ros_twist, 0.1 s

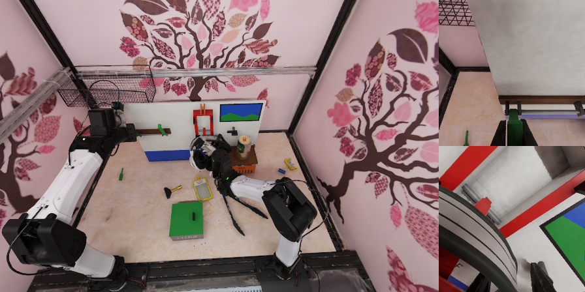R 470 -77 246, 100 2 0, 1 -61 79, 39. L 482 286 312, 85 1 -52, 1 -100 0, 12. Camera -73 -51 817, 66 -4 -75, -5 -100 1

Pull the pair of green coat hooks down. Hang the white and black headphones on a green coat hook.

right_twist: {linear: {x: 0.000, y: 0.000, z: 0.000}, angular: {x: 0.00, y: 0.00, z: 0.00}}
right_gripper: {position: 0.039}
left_twist: {linear: {x: -0.063, y: 0.000, z: -0.026}, angular: {x: 0.00, y: -0.64, z: 0.00}}
left_gripper: {position: 0.011}
